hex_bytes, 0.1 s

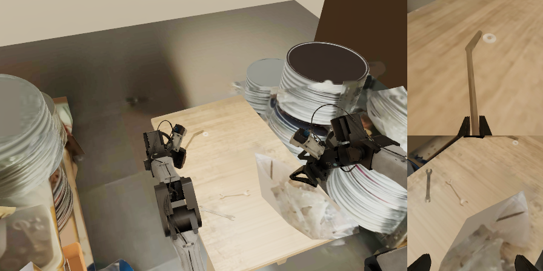R 282 754 625, -62 71 33, 46 -1 89, 84. L -73 920 832, 43 54 73, 87 -3 -49, 11. Camera 933, 0 71 71, 100 -1 0

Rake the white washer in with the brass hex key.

80080080080080080015A80688381478D7F4851E6B
